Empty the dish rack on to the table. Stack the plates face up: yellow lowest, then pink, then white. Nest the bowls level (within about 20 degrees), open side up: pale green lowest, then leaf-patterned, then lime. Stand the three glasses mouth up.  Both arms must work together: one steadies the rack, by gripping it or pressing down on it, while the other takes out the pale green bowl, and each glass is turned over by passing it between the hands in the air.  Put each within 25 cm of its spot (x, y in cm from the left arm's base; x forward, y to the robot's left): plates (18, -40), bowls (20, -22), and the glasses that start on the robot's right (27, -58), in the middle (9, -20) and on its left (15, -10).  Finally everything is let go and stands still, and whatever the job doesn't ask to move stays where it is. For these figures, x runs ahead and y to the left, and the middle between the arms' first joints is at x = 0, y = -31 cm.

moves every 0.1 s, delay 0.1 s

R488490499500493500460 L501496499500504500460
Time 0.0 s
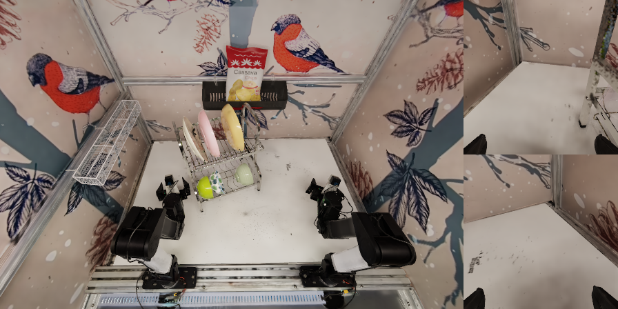C551 R606695369534522591593508464091 L429691372468513594595504532091

R476481498500486501460 L502492498500509500460
R475478498501485501465 L503492497500509500478
R468478498500481500485 L505490497501512500500
R463484498497478500492 L508492497499514500500
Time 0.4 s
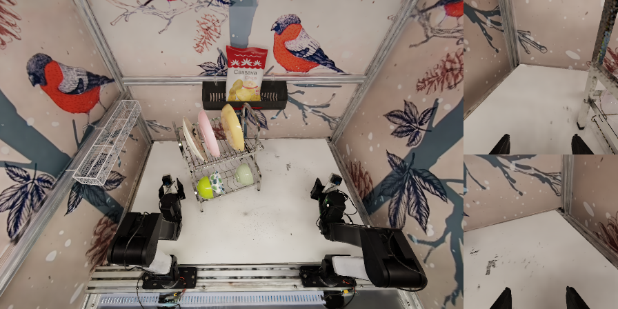C551 R602688368525519595596510473041 L428689372472512595596502528051

R467487498496480500500 L507495497499513501500
R464479500498479500500 L509492497499514501500
R462476500498477500500 L511494497499516501500
R466479500499480500500 L509496497498513501500
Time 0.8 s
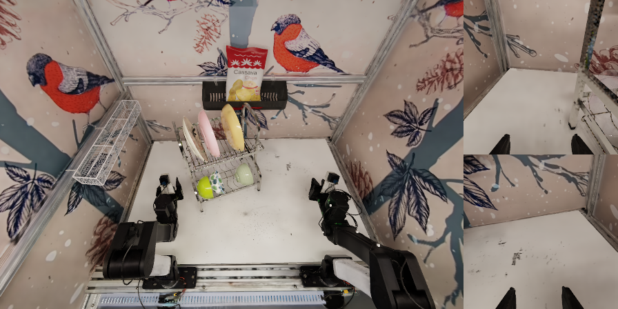C551 R594683367507521597599510490037 L429686371482512598598501518051

R464475499499478500500 L510494496499514501500
R461475498499477500500 L511494496499516501500
R466476498500480500500 L509494496499514501500
R463472497501478500500 L511492496500515501500
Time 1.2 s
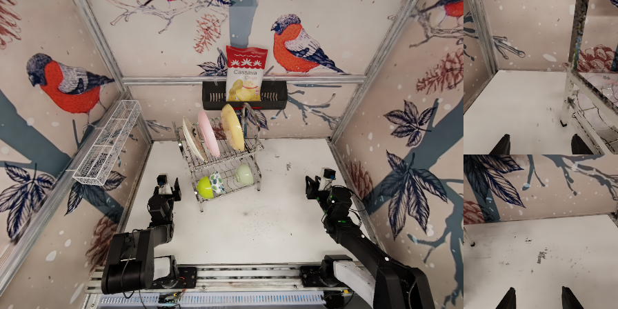C551 R585677367489522597599511509037 L429684370493512599600500507051

R461471496500477500500 L513490496500516501500
R466473496501480500500 L511490497501514501500
R464469495502478500500 L511487497501514501500
R462469493501477500500 L512485498502516501500
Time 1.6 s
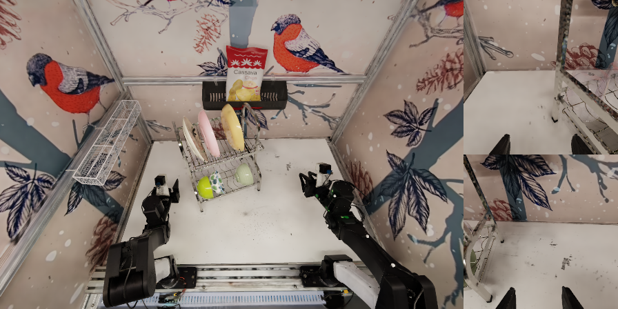C551 R576670366470522593595512527037 L431683368505513599600499495051

R467472494501479500500 L510484499502514502500
R464469494502478501500 L511481499503515502500
R463472493501477501500 L513480498503516502500
R467476493500480501500 L511482498503514502500
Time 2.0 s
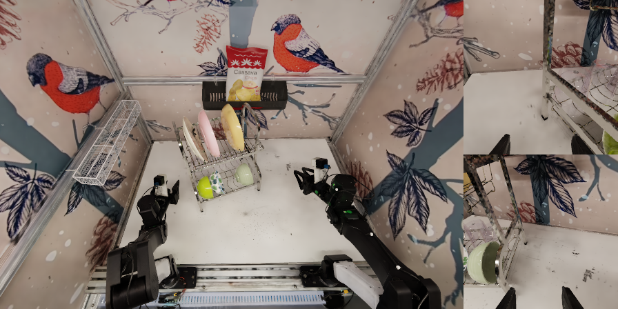C551 R567663365453521586588513545037 L433682367516514598599498484051

R465471492501478501500 L512481497504514502500
R463470491501477501500 L513482495503515501500
R467474492501480500500 L511482496503513502500
R466472491502478500500 L512481495504514502500
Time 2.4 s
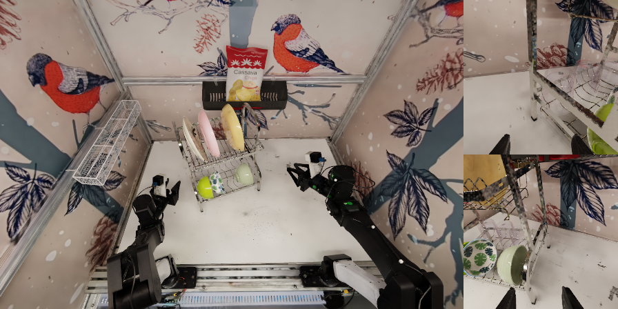C551 R557655365437521575578514561037 L435679365527513595596497473051

R465471490501477501500 L514481493504516502500
R469474491501480501500 L512484494503514501500
R467473489501478501500 L514483492503514501500
R465472488501477501500 L517483491504515502500
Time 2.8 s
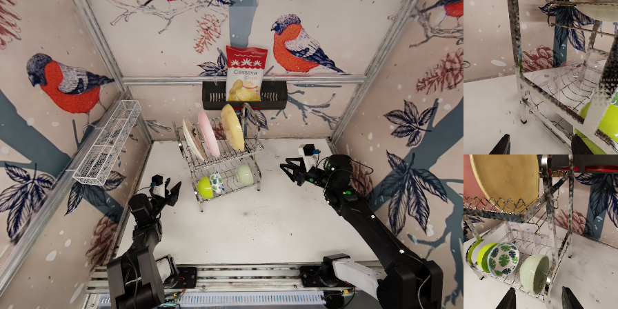C551 R548648364424520562565514575037 L438677363538512592593496462051

R470475490501480501500 L514484492504513502500
R468473489501479501500 L515484491504514502500
R467473487500477501500 L515484490503515501500
R470475489500479501500 L514484491503513501500
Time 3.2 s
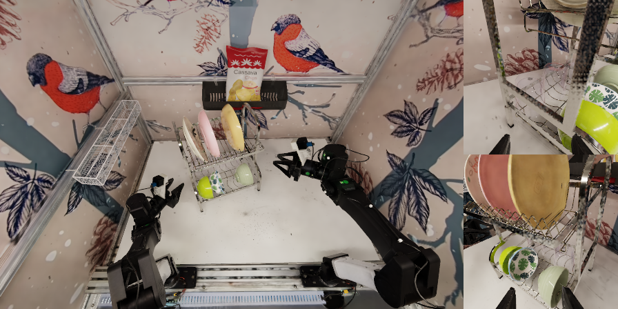C551 R539641363414518547550514585037 L442675361548511587588496452051

R469475492500480501500 L514485490503513501500
R467476494500480501500 L515486488503514501500
R470477496500482500500 L513487490503513501500
R473481501500486500500 L509487493503509502500
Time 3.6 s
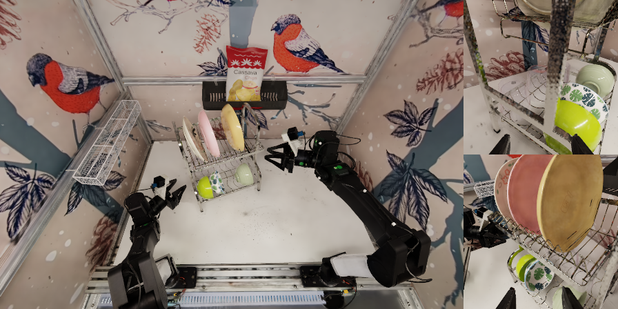C551 R529633364406517531533514593037 L445673358558510581582496442051

R479485503499489500500 L506489496503506502500
R480487506499491500500 L503490498502504502500
R486492502498493500500 L502491499502503502500
R489493502498495500500 L501491499502503501500
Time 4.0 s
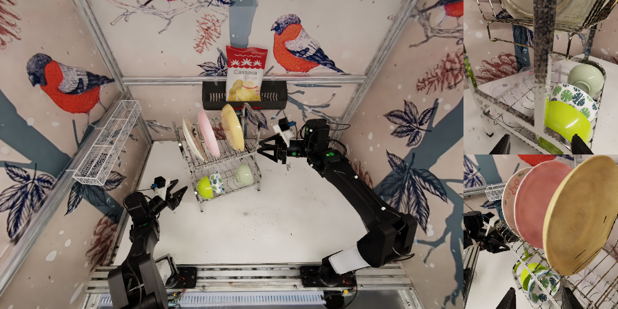C551 R523628368404517523525513596037 L447672356562509578579496438051

R491494501499496500500 L501492499502502501500
R490492504500497501500 L501493500502502501500
R491493503500497501500 L500495500
R492493503 L500498500
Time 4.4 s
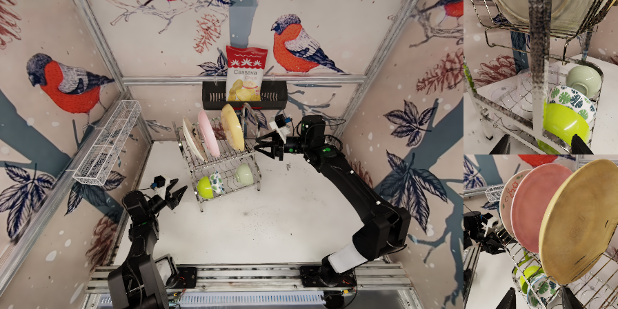C551 R520628370404517521524514596037 L447670356563509577578498437051

R492492504
R492491504
R492492503
R494494501
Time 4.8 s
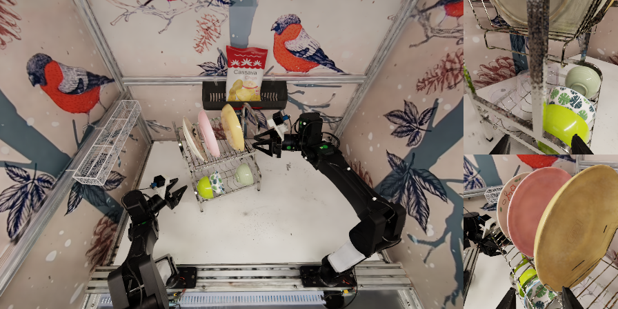C551 R519626372404516521523513597037 L447670356563508577577498436051

R496496499
R497497498
R497497498
R497498498
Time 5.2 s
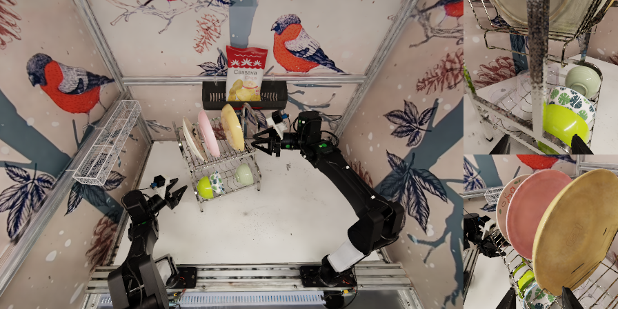C551 R518626373403516520522513597037 L447670356563508577577498436051

R498499498
hold
hold
hold
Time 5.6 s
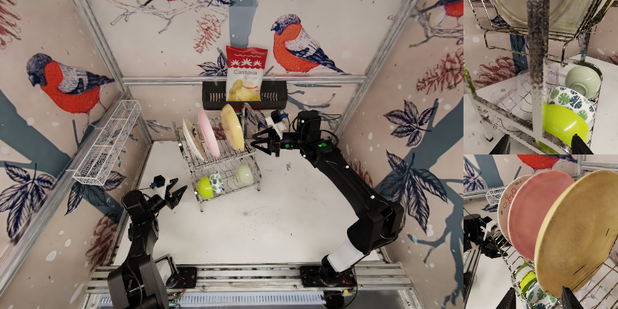C551 R517625373403517520522514597037 L447670356563508577577498436051

hold
R486501502500500499500 L507502511
R473502503 L515503521
R468504505499501499500 L519503528
R473506508499503499500 L517498530502497500500
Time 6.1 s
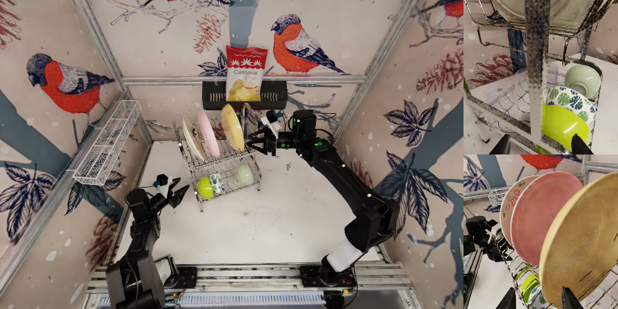C551 R512625372403517517519515597037 L450672359565510575576496435051

R481504512500505500500 L510493527504495501500
R485500513502505500500 L507492523504495501500
R491496510503505501463 L503492516504496501460
R496495508504504501463 L500492510504497500460
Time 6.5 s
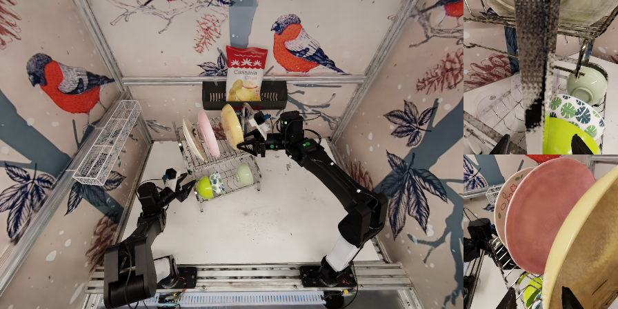C551 R504629373403519516520518596026 L455673365564511576576497436042

R500494506504503501485 L499494506503498500468
R499496501502501501494 L500494505503499500480
R499496501502501501494 L500494504503499500480
R499496501503501501494 L500494504503499500480
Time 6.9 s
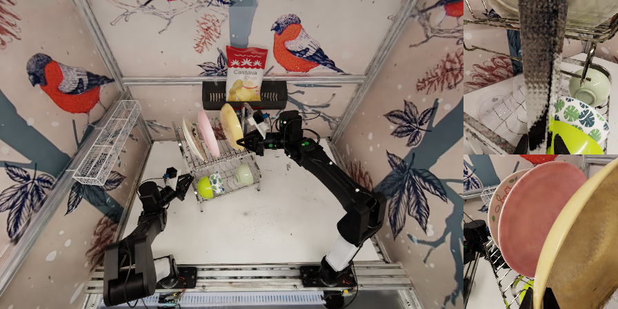C551 R504628375404519519522517596007 L455673366563511577577497436021

R499496501 L500494504503499500490
R499496500 L500494504
R499486499503500503494 L501494503
R500475497505499506494 L501494502
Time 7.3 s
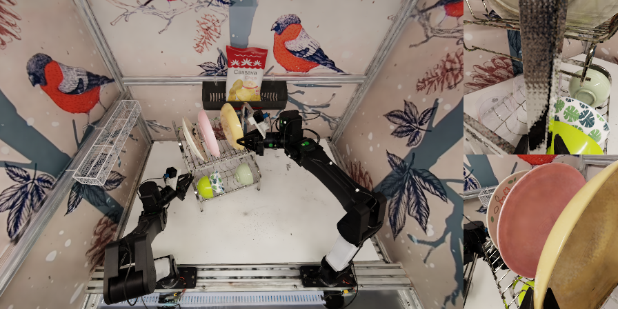C551 R504628375404519520523516596007 L455673367563510577577497437021

R500464495507498508494 L500494502
R501455493510497510494 L500494501
R503446489518497512495 L500494501
R505442486525498512495 L500494501
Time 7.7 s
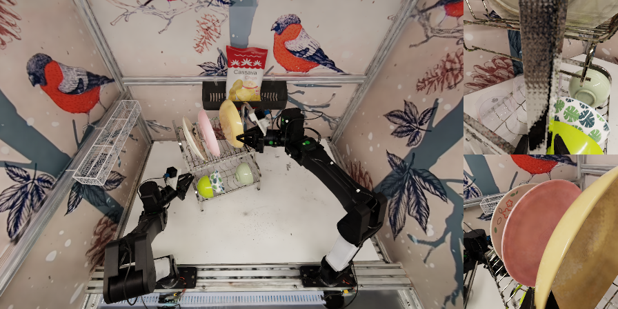C551 R504623376403514521523515596006 L455673367563510577578497437021

R511442477528500510495 L500494501
R516441467529501508495 L500494501
R516451469524501505495 L500495501
R517465466519503500495 L500495501
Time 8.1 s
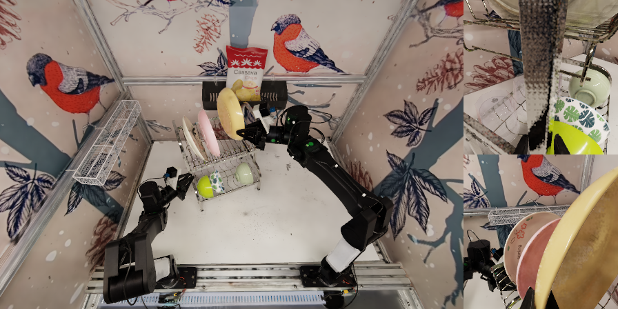C551 R504611371402503521521499598006 L455673367563510577578497437021

R517483465513505495495 L500495501
R517499462507507490495 L500495501
R519506459503508487495 L500495501
R520509459502509485495 L500495500
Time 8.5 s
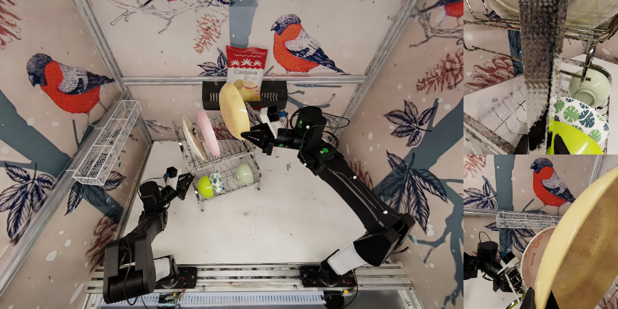C551 R507604358402503522522487597006 L455673367563510577578497437021

R521513461501510484495 L500495500
R520517463500510483495 L500495500
R520520464499510483495 L500495500
R521522465498510482495 L500495500
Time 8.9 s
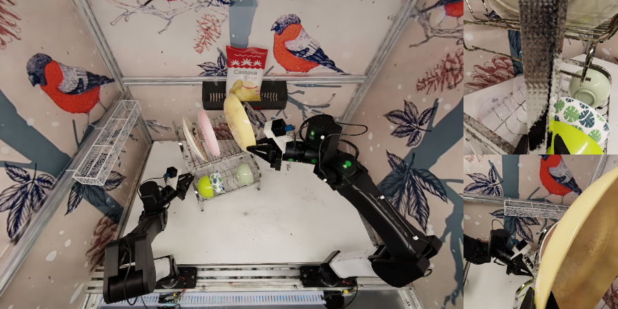C551 R511604343405514527524483595006 L455673367563510577578497437021

R522521465499510482495 L500495500
R524520466500511482495 L500495500
R525518467501511482495 L500495500
R526518469502512482495 L500495500
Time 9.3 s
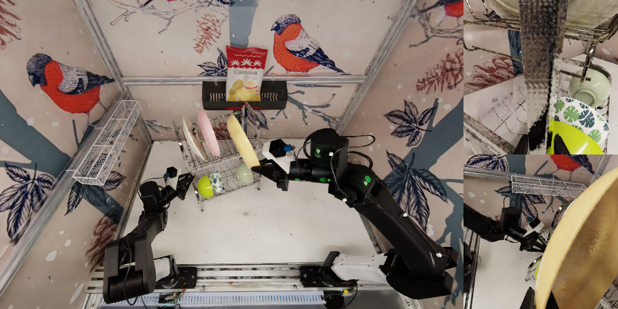C551 R514610329410531530526482595006 L455673367563510577578497437021

R528518472502513482495 L500496500
R529523476502514482495 L500496500
R530527481502515481495 L500496500
R530532488502516481495 L500496500
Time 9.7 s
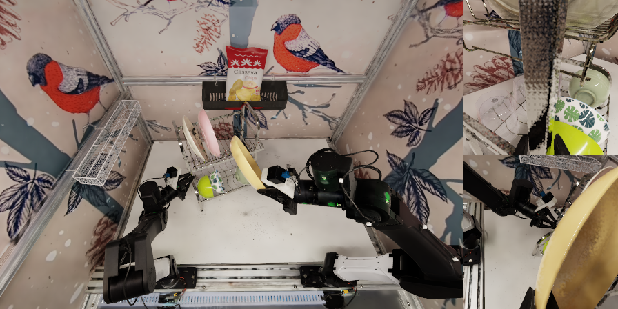C551 R517616315418547534526477594006 L455673367563510577578497437021

R529537494502516481495 L500496501
R527544501502516481495 L499496501
R526548504502515480495 L499496501
R524548507502514481495 L500496501
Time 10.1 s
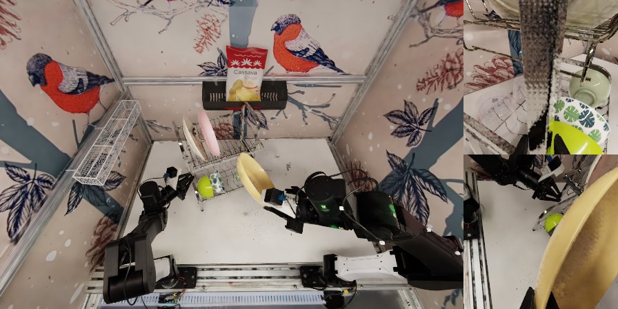C551 R522627309431560540528472592006 L455673367563510577578497437021

R522546509502513483495 L499496501
R521545511503512484495 L499496501
R521544512503511485495 L499496501
R520543512503511485495 L499496500
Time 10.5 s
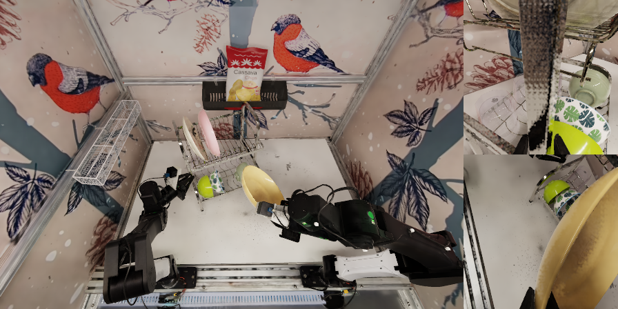C551 R526642309447572544530467590006 L455673367563510577578497437021

R519542511503510486495 L499496500
R519542510504510486495 L499496500
R518543510504509485495 L499497500
R517542511504509485495 L499497500
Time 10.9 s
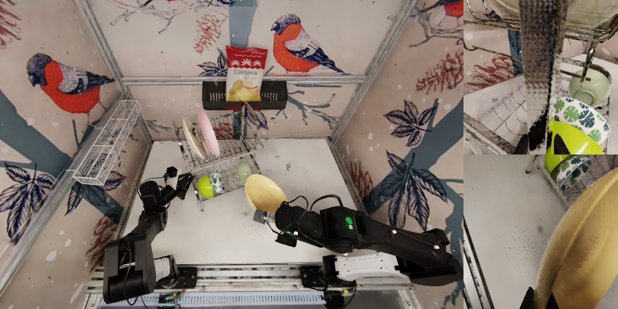C551 R530657309461579546530463588006 L455673367563510577578497437021

R516542512504509485495 L500497500
R515544512504509485495 L500497500
R516544512504509485495 L500497500
R517544512505509484495 L500497500
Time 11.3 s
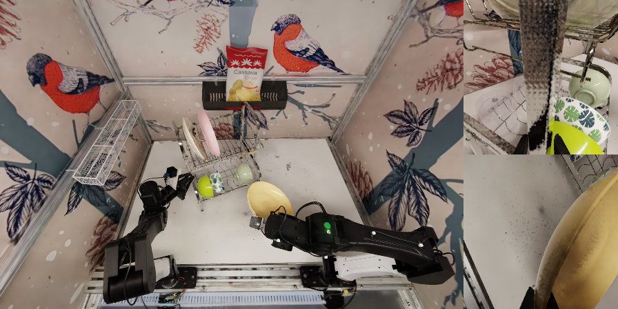C551 R533671310475584548529459587006 L455673367563510577578497437021

R517543512505508484495 L500497500
R518543512505508484495 L500497500
R519543511505508483495 L500497500
R517528511505506487495 L500497500
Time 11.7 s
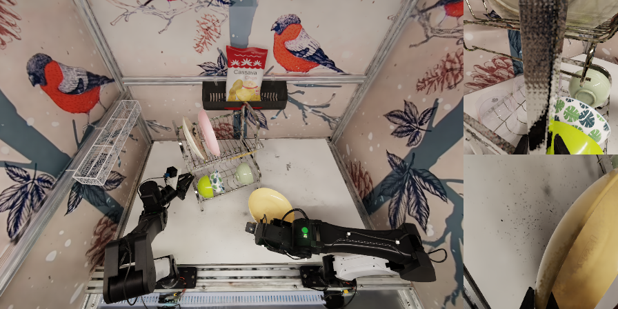C551 R535685311490587548528456585006 L455673367563510577578497437021

R517525511505506488495 L500497500
R518523511505506489495 L500497500
R520526510505506487495 L500497500
R521520509505505487495 L500497500
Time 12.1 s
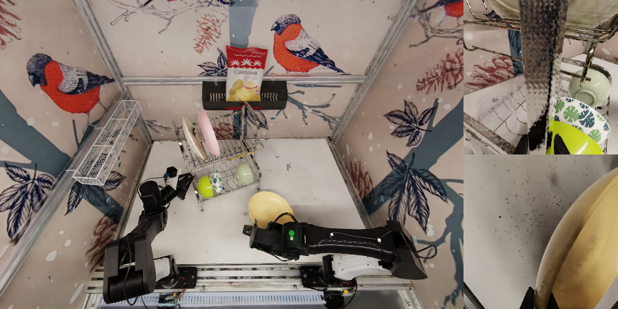C551 R535694312498587548527454584006 L455673367563510577578497437021

R520515509505504488495 L500497500
R520512510505504489495 L500497500
R521514510505504488495 L500497500
R523514509505504488495 L500497500
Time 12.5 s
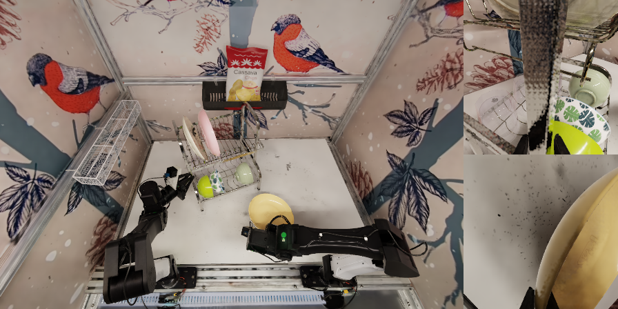C551 R535699312503587548527453584006 L455673367563510577578497437021

R523512508505503488495 L500497500
R523510508505503489495 L500497500
R522509509505503488495 L500497500
R523510509504503488495 L500497500
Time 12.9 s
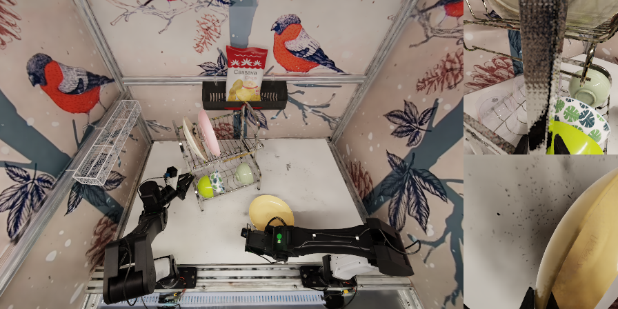C551 R536702312506587549527452583006 L455673367563510577578497437021

R523507508504503488495 L500498500
R523504508504502489495 L501498500
R523501508504502490495 L501497500
R523501508504502490495 L501497500
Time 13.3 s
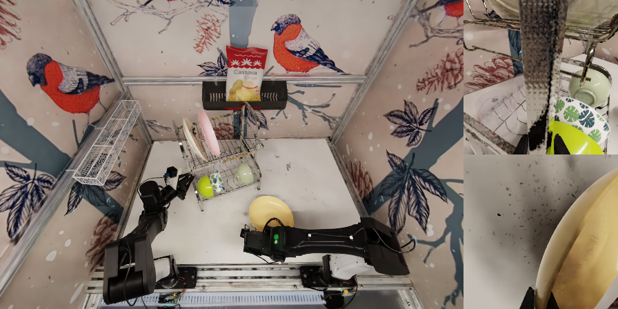C551 R536704312508587548527451583006 L455673367563510577578497437021

R523501508504502490495 L500497501
R523501508504502490495 L500497501
R521500506504502491495 L500497500
R515499504503501493495 L500498500
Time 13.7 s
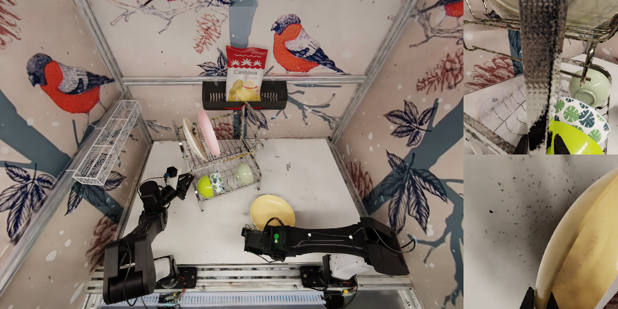C551 R538705314511586550526449582006 L455673367563510577578497437021

R510499502502500495495 L500497500
R505500501 L500497500
R503500500 L500497500
L500497500
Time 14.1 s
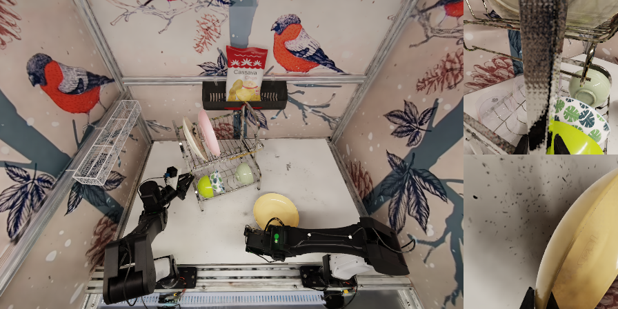C551 R541704315515584552524446581006 L455673367563510577578497437021

L501498500
L501497500
L500498500
R501512499501500499495 L500497500
R503523498503500498495 L500498500
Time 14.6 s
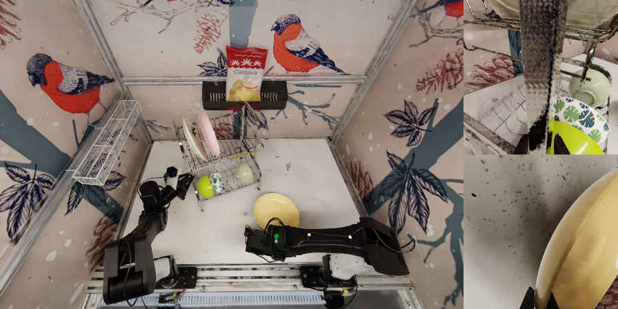C551 R542705315516584552524445580006 L455673367563510577578497437021

R503530498503500497495 L501498500
R500529499504500499495 L500497500
R493521500503500503495 L500497500
R490517501503500505495 L500497500
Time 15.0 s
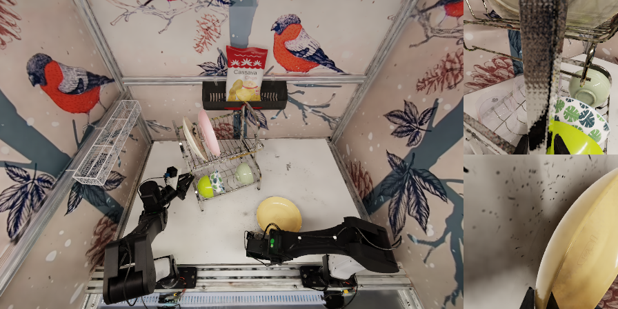C551 R546714314523582553520443580006 L455673367563510577578497437021

R490510501502499505515 L501497500
R491505501502499504515 L501498500
R493501500501499503512 L501497500
R494501499 L500497500
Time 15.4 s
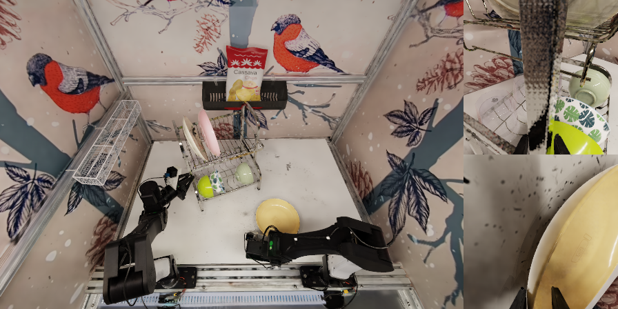C551 R545717315521581555522441578019 L455673367563510577578497437021

R495501498 L500498500
R495502497 L500497501
R496501497 L501497500
R497501498 L500497500
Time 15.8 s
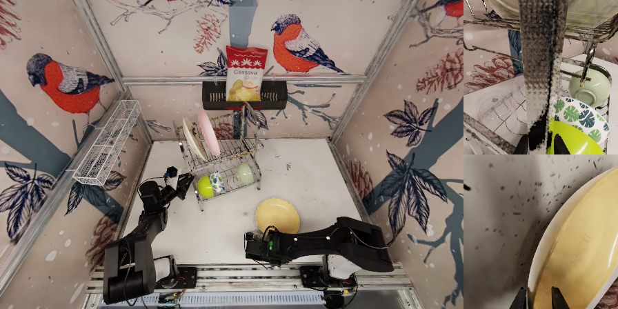C551 R544717315520581556522441578019 L455673367563510577578497437021

R497494494 L500497501
R496487489 L500497501
R496480486 L501497500
R495475485 L500497501
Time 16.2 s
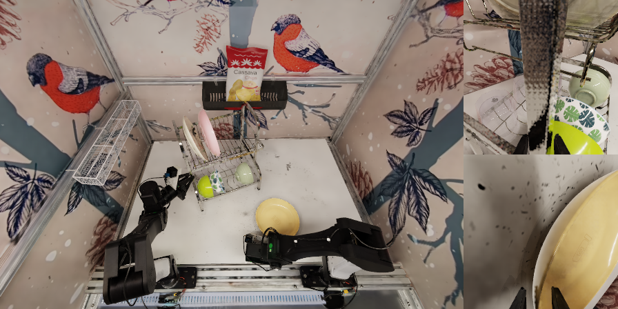C551 R543716313519581556520441578019 L455673367563510577578497437021

R497473485 L500497501
R499473484 L500498501
R495466497497501508511 L500497501
R489458509495499516511 L500497501
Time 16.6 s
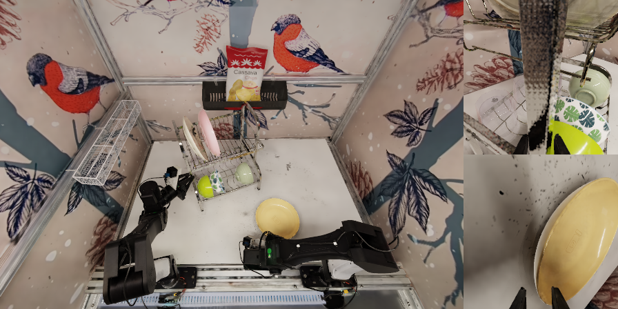C551 R540709309517580557520440578022 L455673367563510577578497437021

R483451518493497522506 L500497501
R477449522493495524500 L500497500
R473452521492492524500 L500497501
R470454520492490524500 L500497500
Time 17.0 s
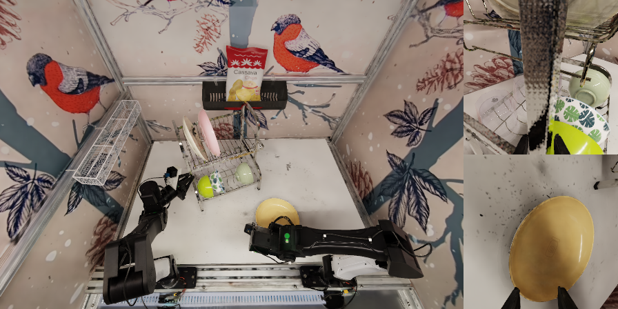C551 R537695315501584554533449579030 L455673367563510577578497437021

R467452520493489526500 L500497500
R463449520493488528500 L500498500
R461446520494487530500 L500498500
R460444520495487531500 L500498500
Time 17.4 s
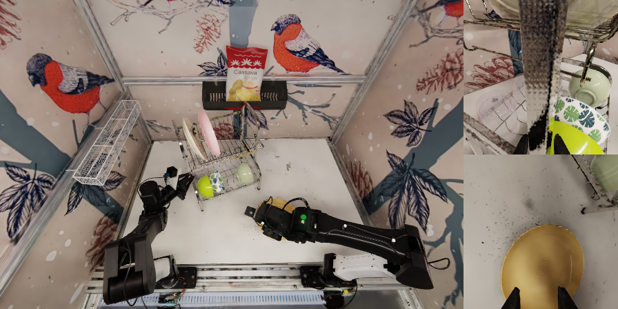C551 R532683324481585548541462583030 L455673367563510577578497437021

R459441520496487533500 L500498500
R459437519496487534500 L500497500
R458435520497487535500 L500497500
R457433520497487535500 L500497500
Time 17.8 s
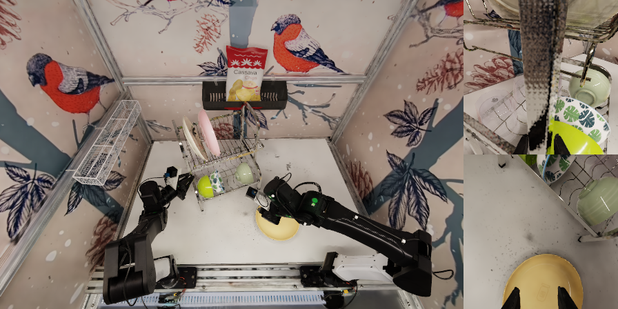C551 R525670332459580542545478586030 L455673367563510577578497437021

R457435520498487535500 L500497500
R458433520498487535500 L500497500
R460430520499487535500 L500497500
R460426520500487536500 L501497500
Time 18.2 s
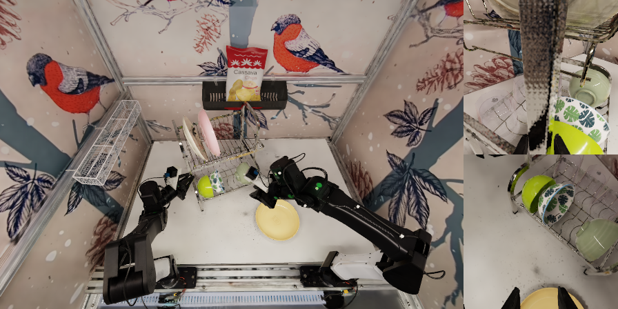C551 R517658340437569536545495589030 L455673367563510577578497437021

R461424521500488537500 L501497500
R462422521500488537500 L500497500
R463423523500488535500 L500497500
R464424525501489533500 L500497500
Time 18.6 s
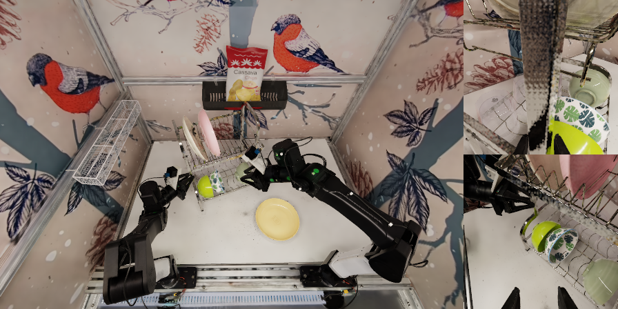C551 R508644349420552530540511591030 L455673367563510577578497437021

R468433523503490527500 L501497500
R474444519504491521500 L500497500
R480452514505493516500 L500497500
R488459507506494513500 L500497500
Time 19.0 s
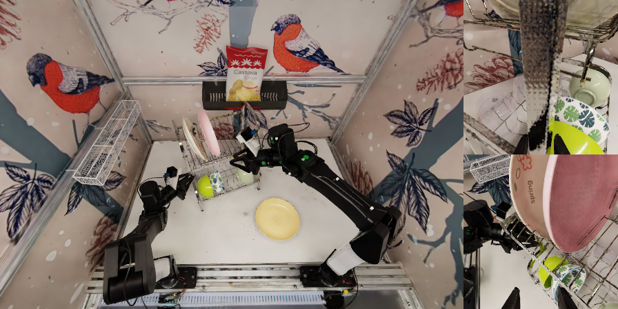C551 R498634359411537525534521592030 L455673367563510577578497437021

R491464505506494511500 L500498500
R492466506506495509500 L500497500
R492467508507495509500 L500497500
R493470507506496508500 L501497500
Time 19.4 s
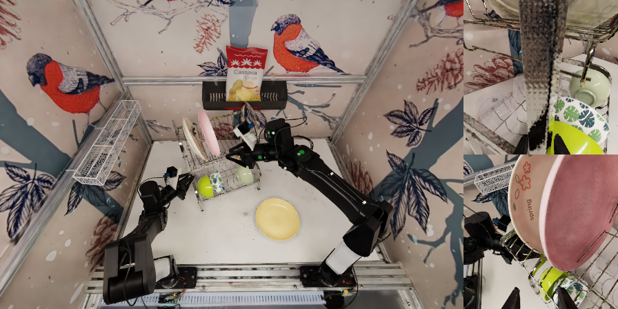C551 R495630362409533524532522592030 L455673367563510577578497437021

R495474504505496507500 L500498500
R495473504505496507500 L500497500
R496473504505496506500 L500497500
R496475504505496506500 L501497500
